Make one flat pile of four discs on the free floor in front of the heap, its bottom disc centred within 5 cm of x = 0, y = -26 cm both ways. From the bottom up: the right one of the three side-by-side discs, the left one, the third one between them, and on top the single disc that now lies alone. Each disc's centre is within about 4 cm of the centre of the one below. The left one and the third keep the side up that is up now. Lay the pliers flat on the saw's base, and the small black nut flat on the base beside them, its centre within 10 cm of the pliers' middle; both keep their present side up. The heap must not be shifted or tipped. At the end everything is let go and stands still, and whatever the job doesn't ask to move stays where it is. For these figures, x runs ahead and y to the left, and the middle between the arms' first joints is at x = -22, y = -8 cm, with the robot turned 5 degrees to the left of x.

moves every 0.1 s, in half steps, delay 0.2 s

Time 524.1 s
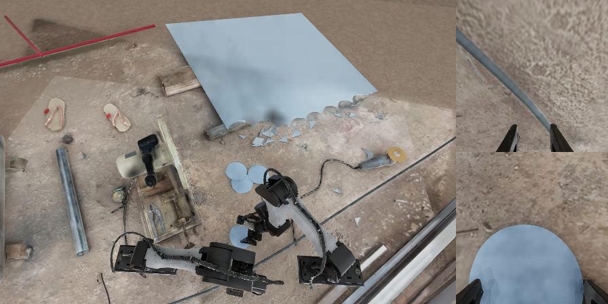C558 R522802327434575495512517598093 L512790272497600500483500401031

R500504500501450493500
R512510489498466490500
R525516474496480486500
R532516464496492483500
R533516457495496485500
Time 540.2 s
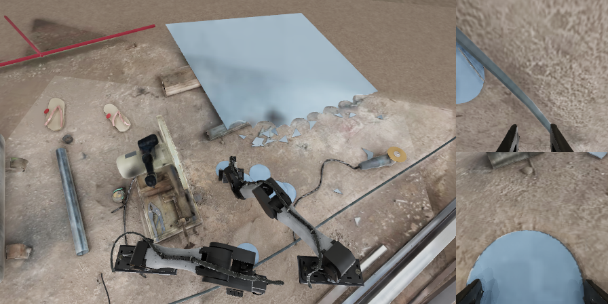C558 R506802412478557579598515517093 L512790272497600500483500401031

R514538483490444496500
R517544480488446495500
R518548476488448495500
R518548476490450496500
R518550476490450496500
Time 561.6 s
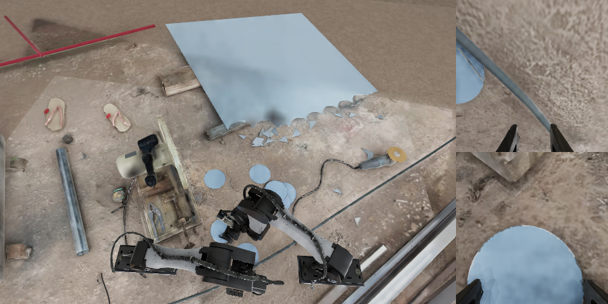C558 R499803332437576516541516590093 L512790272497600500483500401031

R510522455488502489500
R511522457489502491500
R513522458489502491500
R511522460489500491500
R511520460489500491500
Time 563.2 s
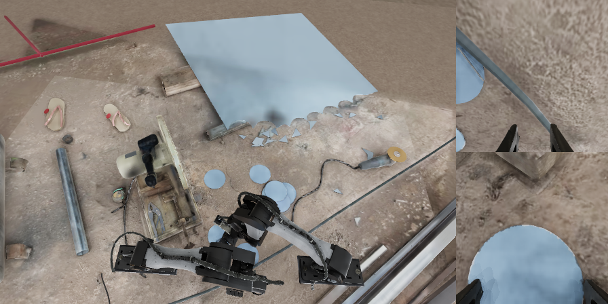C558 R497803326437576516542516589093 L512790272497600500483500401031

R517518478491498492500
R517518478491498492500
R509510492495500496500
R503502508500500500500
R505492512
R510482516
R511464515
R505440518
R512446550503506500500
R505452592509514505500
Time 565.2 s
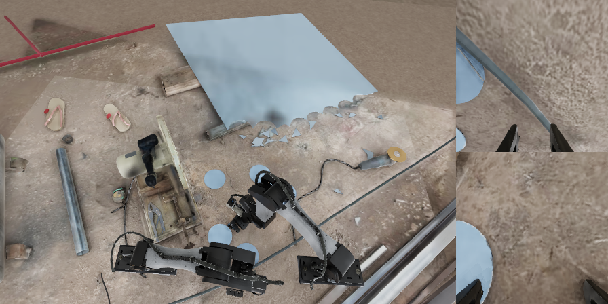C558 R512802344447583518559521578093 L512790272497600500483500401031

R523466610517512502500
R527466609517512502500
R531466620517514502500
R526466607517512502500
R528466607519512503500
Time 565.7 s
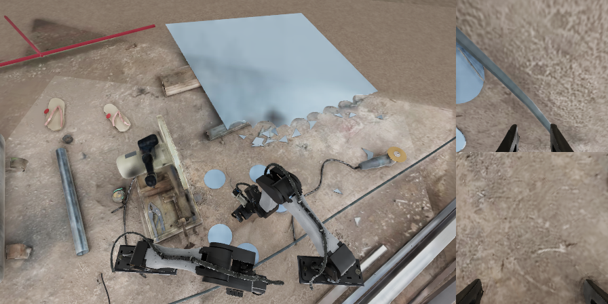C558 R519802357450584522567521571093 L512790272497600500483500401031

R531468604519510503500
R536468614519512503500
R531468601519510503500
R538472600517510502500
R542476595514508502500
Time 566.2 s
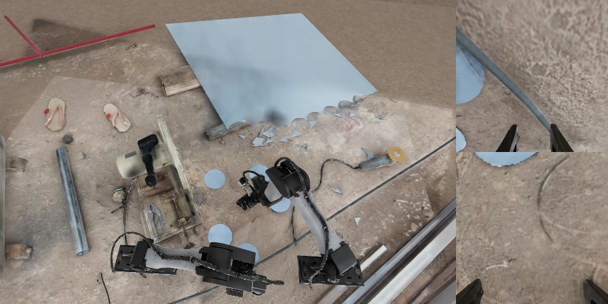C558 R526801371452583528574521564093 L512790272497600500483500401031

R547478605516510503500
R540478591517508502500
R548480587516510500500
R550480586516508500500
R555478598517510502500
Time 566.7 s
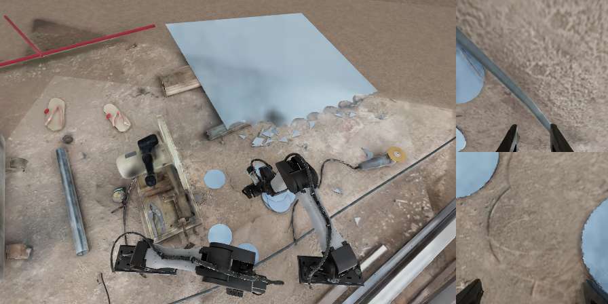C558 R534800384454582533579521558093 L512790272497600500483500401031

R547476589518508500500
R553474591518508500500
R550474586517506499500
R550476586518506500500
R548474582520506499500
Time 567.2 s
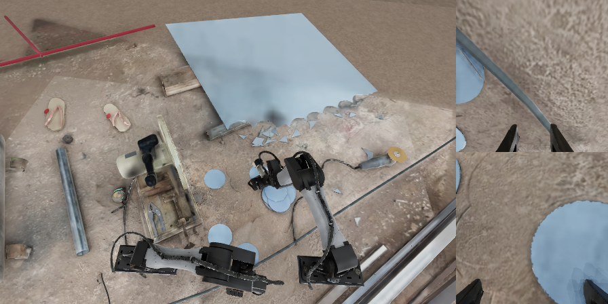C558 R542799395456581537583521552093 L512790272497600500483500401031

R537476564518502497500
R532478557518502497500
R529476555518500497500
R528474559518500497500
R531472559518502497500
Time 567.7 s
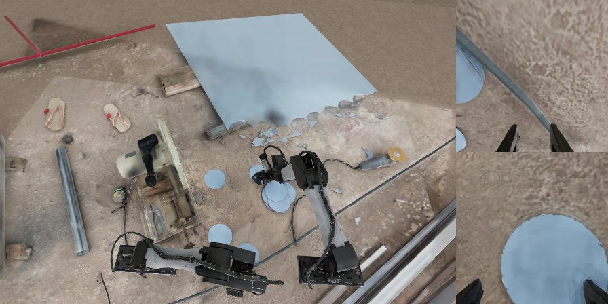C558 R548799402457581540585521549093 L512790272497600500483500401031

R530472560520502499500
R528474556520502499500
R526474555518502497500
R528474553518502497500
R526472552518500497500
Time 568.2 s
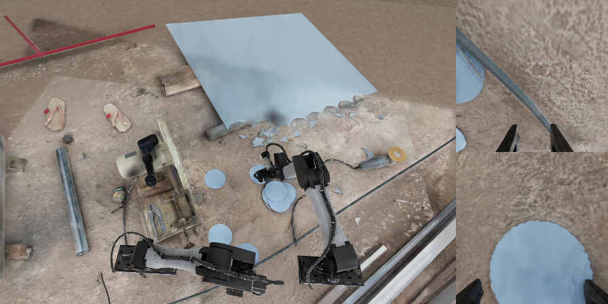C558 R551799405457580541585521548093 L512790272497600500483500401031

R522472548518500497500
R519474546518500497500
R516474543518500497500
R516474543518500497500
R516474543518500497500
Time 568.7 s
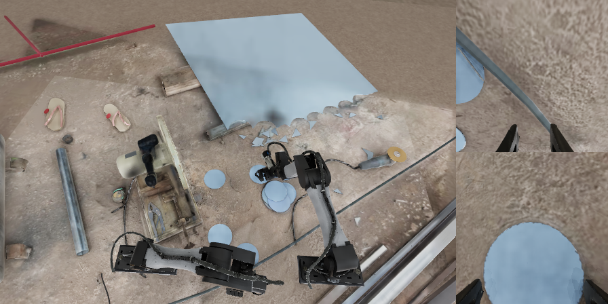C558 R552798407457580542586521547093 L512790272497600500483500401031

R515476540518500497500
R511480533515500498500
R504486520510500498500
R501492511
R499496504
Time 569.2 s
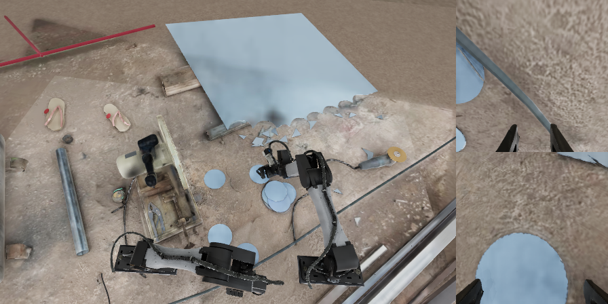C558 R554796411457578546585518549093 L512790272497600500483500401031

hold
hold
hold
hold
R504498490500516500500
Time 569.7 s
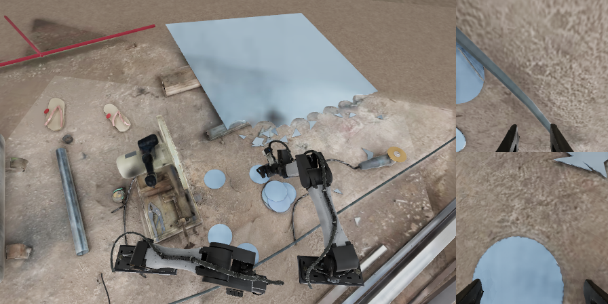C558 R554796412458577548586516549093 L512790272497600500483500401031

R508498478500530500500
R508514478499528502500
R500514497502520501500
R493502526510510504500
R497514519507506504500
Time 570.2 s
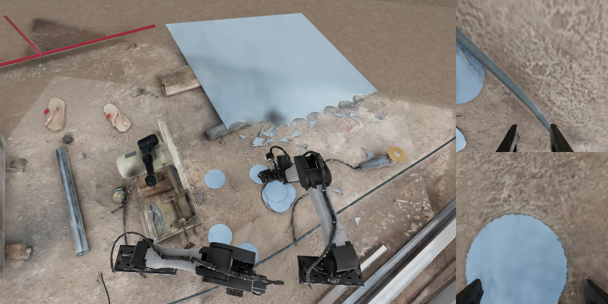C558 R557800406464580549590516540093 L512790272497600500483500401031

R498530499
R499538486496504502500
R499534486496504502500
R498524493
R498522487496504502500
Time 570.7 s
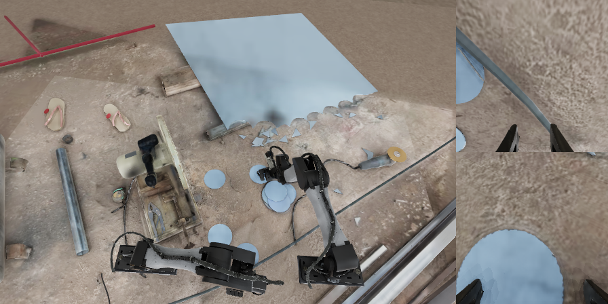C558 R556802410465577554591514539093 L512790272497600500483500401031

R498528477490504502500
R495538461486502501500
R492548448480502501500
R483546443480502501500
R476546439479500503500
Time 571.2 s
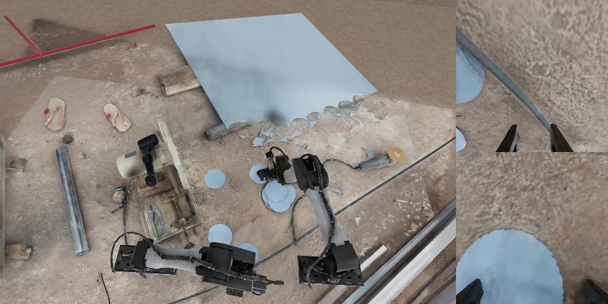C558 R556803410465576554591514538093 L512790272497600500483500401031

R464546434479498503500
R458546429479498503500
R458546426479498503500
R461544429479500503500
R463544427479500503500
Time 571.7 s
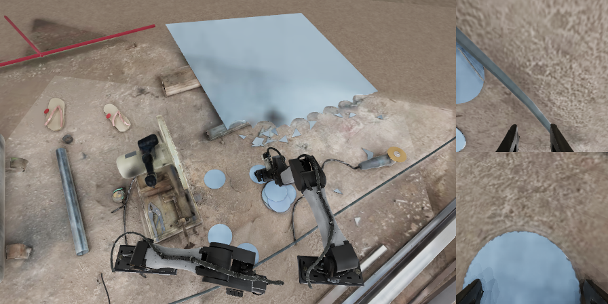C558 R552803409465576555591514538093 L512790272497600500483500401031

R463544427476500503500
R461544426476498503500
R458544426476498503500
R460544425476498503500
R460542425476498503500
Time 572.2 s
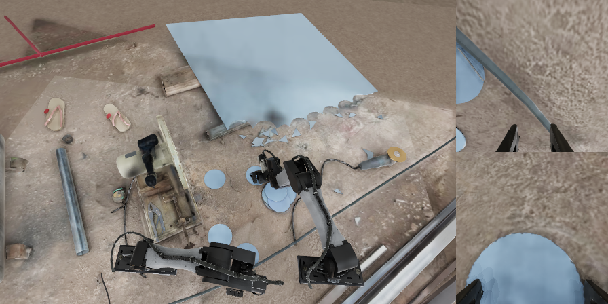C558 R546803407465575556591514538093 L512790272497600500483500401031

R471542430475500502500
R474542429475500502500
R476542431475498502500
R477542429475498502500
R478542431475498502500
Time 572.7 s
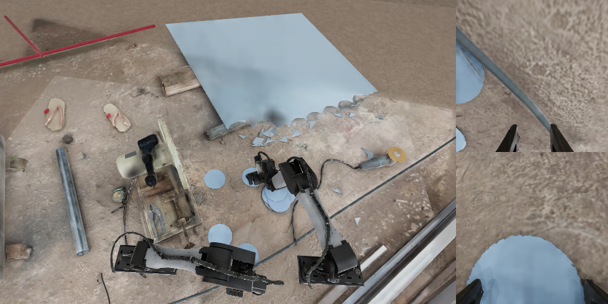C558 R541803405465575556591514538093 L512790272497600500483500401031

R478542431475496502500
R477542429475496502500
R474542429475496502500
R478542431475496502500
R483542432475496502500
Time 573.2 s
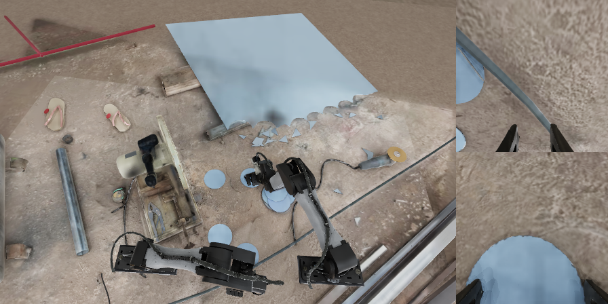C558 R538803404466575557592513538093 L512790272497600500483500401031

R490542435475496502500
R493542435475496502500
R493542435475496502500
R494542437475496502500
R495540439475498502500
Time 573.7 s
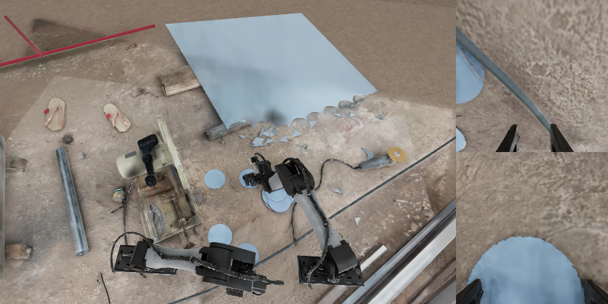C558 R537803404465575556591514538093 L512790272497600500483500401031

R493538444476498500500
R496538444476496500500
R501536448477486499500
R507534450477476499500
R512530452480466499500
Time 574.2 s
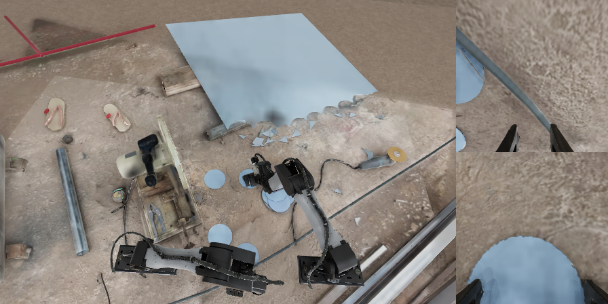C558 R537803403465574557591514538093 L512790272497600500483500401031

R517528456480460499500
R514528459481460497500
R510528461481460497500
R508528464483464498500
R509528465484464497500
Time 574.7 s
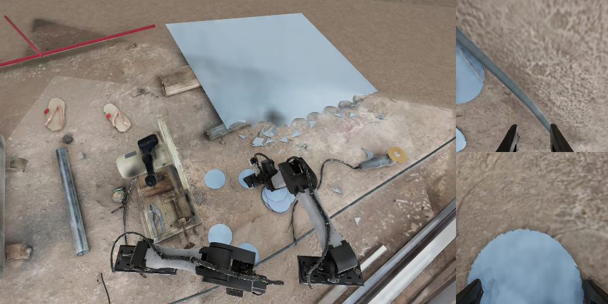C558 R537803402455575548583515554093 L512790272497600500483500401031

R509528471486460498500
R510530477489452498500
R509530481491448498500
R510528482494444498500
R513540458488460495500
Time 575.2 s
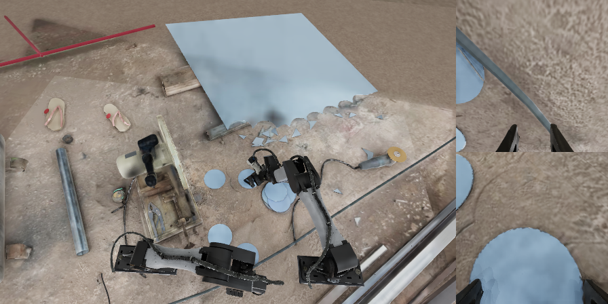C558 R535802403444576534568518571093 L512790272497600500483500401031

R513550437482478493500
R509552423481488491500
R504550419478494492500
R498548411477496493500
R495546405474498493500
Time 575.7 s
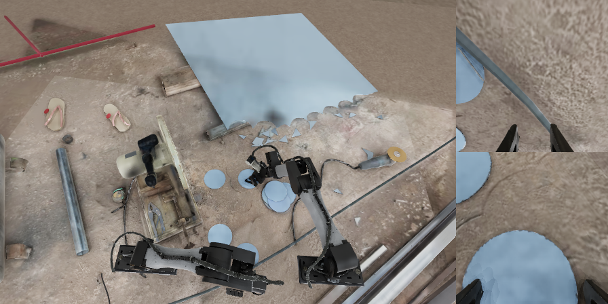C558 R535803404439575526554515583093 L512790272497600500483500401031

R491546404473498492500
R491546407473500492500
R491544407474500490500
R492544406474502490500
R494544407474502490500
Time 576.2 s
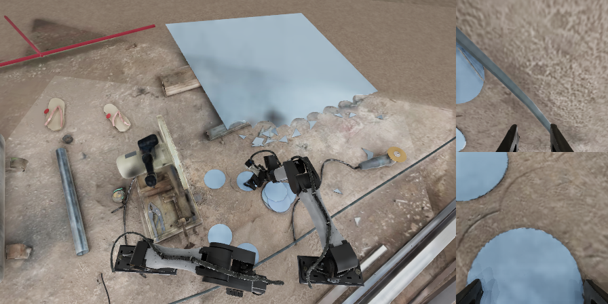C558 R532803398438574526552514584093 L512790272497600500483500401031

R495542411474502490500
R496542414474502490500
R497542412474502490500
R502542422474502490500
R503542423474502490500
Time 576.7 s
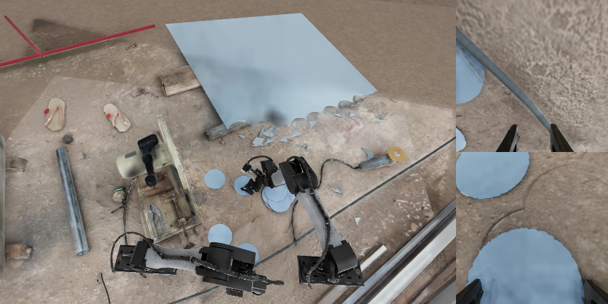C558 R528803392438574525551514585093 L512790272497600500483500401031

R505542425474502490500
R505542422472502489500
R506540423472502489500
R508540424472502489500
R508542424472502489500
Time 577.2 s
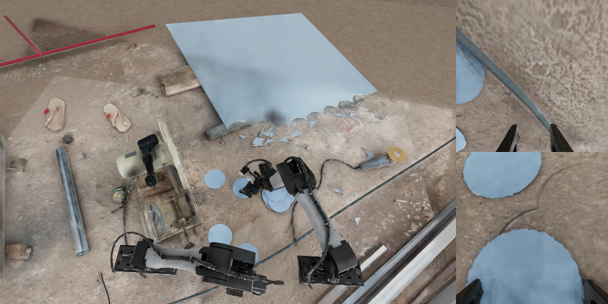C558 R526803388438574525551514585093 L512790272497600500483500401031

R508540424474502490500
R509542428474502490500
R512540431472502489500
R514540435472502489500
R516540437472502489500
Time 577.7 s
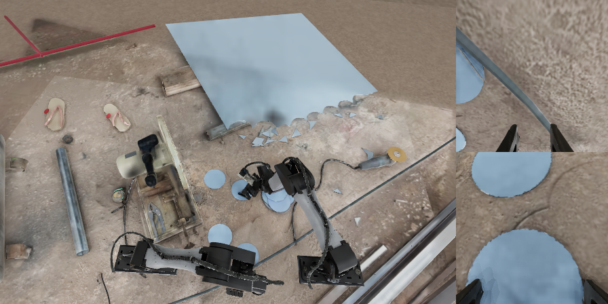C558 R525803386438574525551514585093 L512790272497600500483500401031

R516540437472502489500
R514540438472502489500
R516542437472502489500
R514540438472502489500
R516540437472502489500
R516536448477490490500
R516530458478480492500
R515526468480470493500
R518520479484466494500
R519522482490458496500
R516522482493452496500
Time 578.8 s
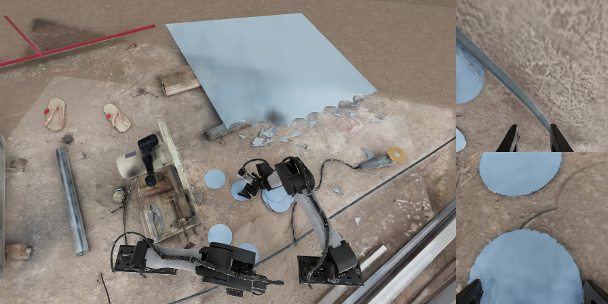C558 R524802385437576517544517588093 L512790272497600500483500401031

R518532468490466494500
R522542445487480491500
R523542428484490491500
R522542421481494491500
R518540412478498489500
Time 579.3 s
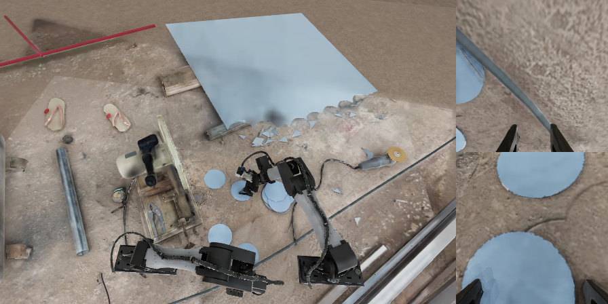C558 R523803387434575506526516595093 L512790272497600500483500401031

R517538408476500487500
R513536406476500487500
R512536407476502487500
R511536411478502486500
R513536413478502486500
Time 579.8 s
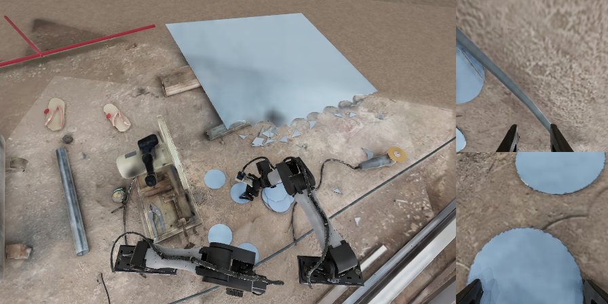C558 R523803381433574505523515596093 L512790272497600500483500401031

R511534414478502486500
R513534413478504486500
R514532414478504486500
R514532417479504484500
R514532420481504486500
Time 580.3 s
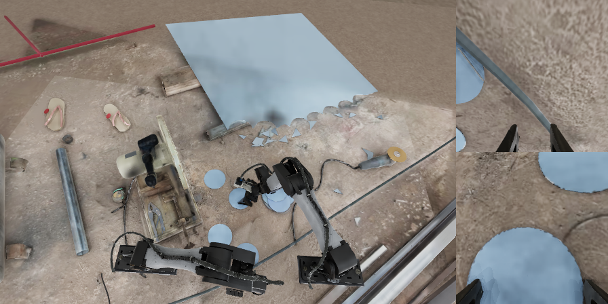C558 R521803373433574504523515596093 L512790272497600500483500401031

R514532420481504486500
R514530420481504486500
R515530422481504486500
R518530434479504484500
R518530436479504484500
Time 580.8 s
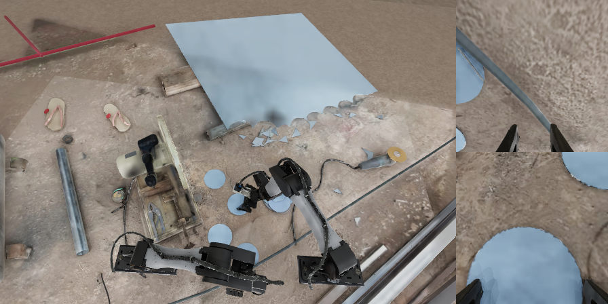C558 R519803365433574504523515596093 L512790272497600500483500401031

R520530438479504484500
R520528435479504484500
R518528436479502487500
R519528439481502486500
R521528439481502486500
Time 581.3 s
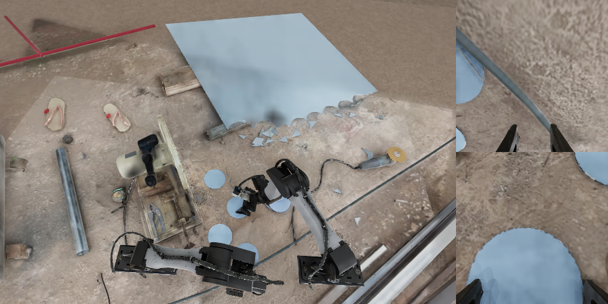C558 R518803362433575504523515596093 L512790272497600500483500401031

R521528436479502484500
R520526441478502486500
R522526447481504486500
R524528452481504486500
R524526454481504486500
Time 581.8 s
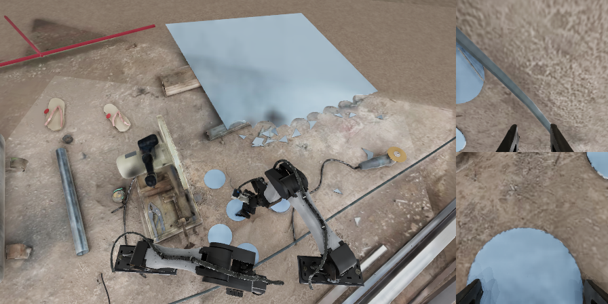C558 R517803359433575504522515596093 L512790272497600500483500401031

R525526456479502484500
R525526456479502484500
R525528456479502484500
R527528451479502484500
R527528451479502484500
R514516478488502492500
R503502505500500500500
R503502505
R504492511
R507484517
R505462518
R507442519
R500446521492510493500
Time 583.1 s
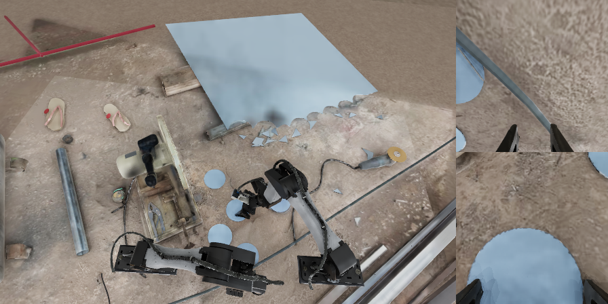C558 R517803358433575503523516596093 L512790272497600500483500401031

R491454535488520489500
R484466542485530484500
R484474542482534479500
R482474542481538476500
R485472545481540476500
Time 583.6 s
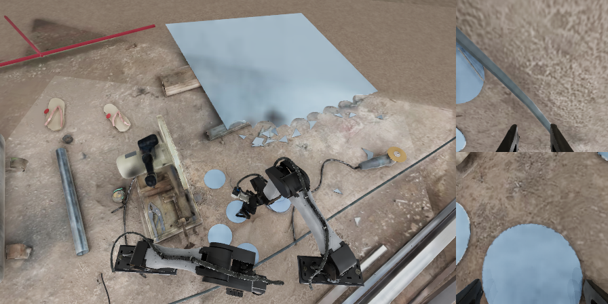C558 R518800356439580498532527591093 L512790272497600500483500401031

R488470548485544474500
R490470547487544473500
R490470545488546471500
R489470543490546472500
R493470542491548471500
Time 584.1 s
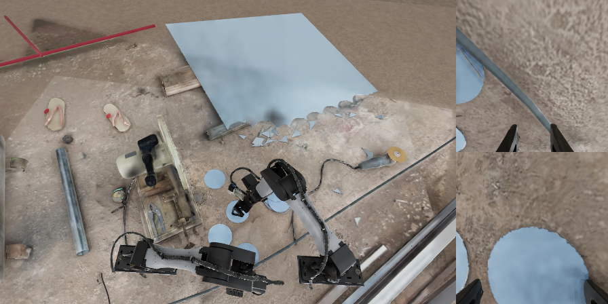C558 R516800356453588496555533576093 L512790272497600500483500401031

R493470542492548472500
R493470542497550470500
R493472542498550472500
R495474536499550470500
R499476534502550470500
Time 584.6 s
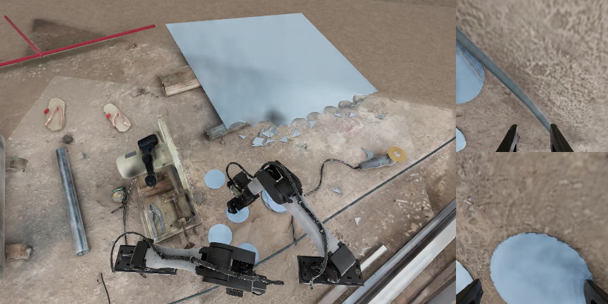C558 R515800357469595496578528555093 L512790272497600500483500401031

R503480530504550469500
R506484527504552469500
R509488524506552468500
R513494519508552467500
R519502511509552465500
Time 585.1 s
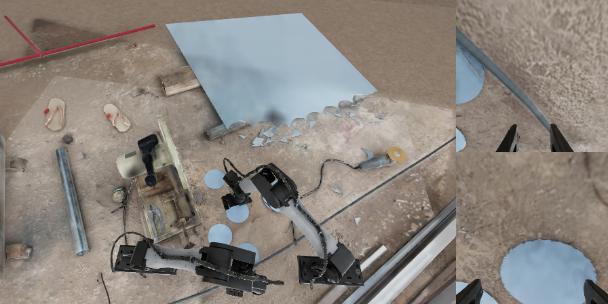C558 R512797359484599500594515531093 L512790272497600500483500401031

R523504510511552467500
R523502510513552467500
R522496514518552468500
R520494517522552469500
R520492517525552469500
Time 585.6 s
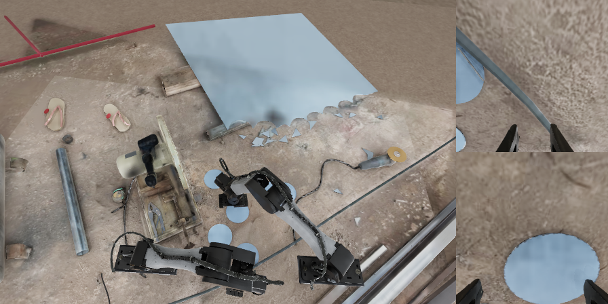C558 R511798358501600505600499502093 L512790272497600500483500401031

R521490516526552470500
R524490515529550470500
R527488515531550471500
R527486515535548472500
R527484515536546473500
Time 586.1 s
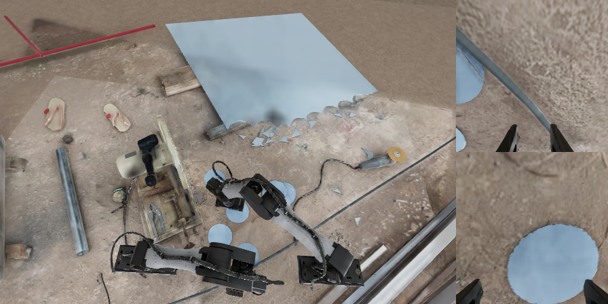C558 R510798358517598513595486473093 L512790272497600500483500401031

R525482514538544475500
R522482517537538476500
R524482518537534479500
R525482520529524482500
R527482521520514486500
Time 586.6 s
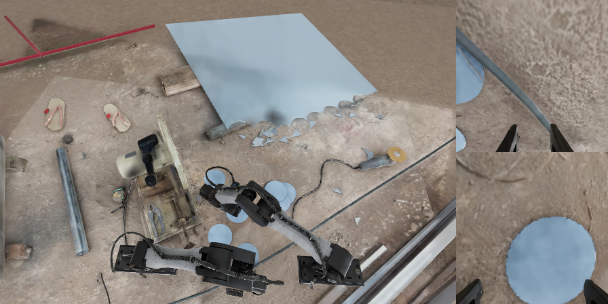C558 R510797357531592522584484447093 L512790272497600500483500401031

R523484523513508488500
R519484524512504489500
R517484523512502489500
R517486523511500491500
R515488519508500491500
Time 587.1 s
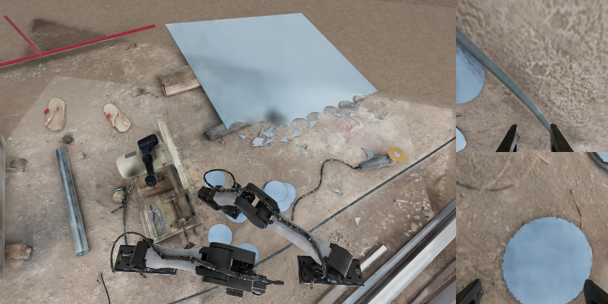C558 R511797356536590525578485440093 L512790272497600500483500401031

R511492515505500494500
R505494510
R506498505
R506502502
R504502501
